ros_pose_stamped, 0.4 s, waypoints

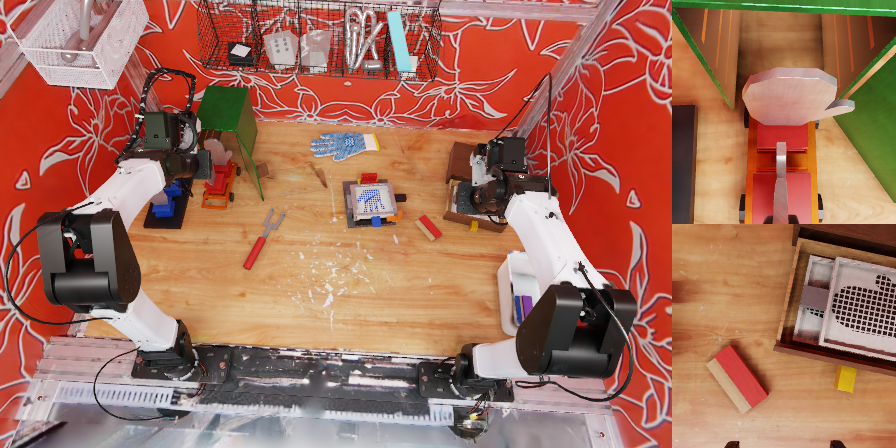R 366 -307 169, 50 0 -87, 1 -100 1, 40. L 444 330 147, 65 -5 -76, -1 -100 5, 5. Camera -118 -13 857, 50 1 -86, 6 -100 2
right_pose: {position: {x: 0.3657, y: -0.3069, z: 0.1687}, orientation: {x: 0.966, y: 0.004, z: 0.258, w: 0.002}}
right_gripper: {position: 0.0397}
left_pose: {position: {x: 0.4437, y: 0.3303, z: 0.1472}, orientation: {x: 0.938, y: 0.005, z: 0.345, w: 0.027}}
left_gripper: {position: 0.0049}

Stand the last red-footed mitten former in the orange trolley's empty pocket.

right_pose: {position: {x: 0.3657, y: -0.3069, z: 0.1686}, orientation: {x: 0.966, y: 0.004, z: 0.258, w: 0.002}}
left_pose: {position: {x: 0.4537, y: 0.3323, z: 0.1541}, orientation: {x: 0.928, y: 0.011, z: 0.371, w: 0.023}}
left_gripper: {position: 0.0000}
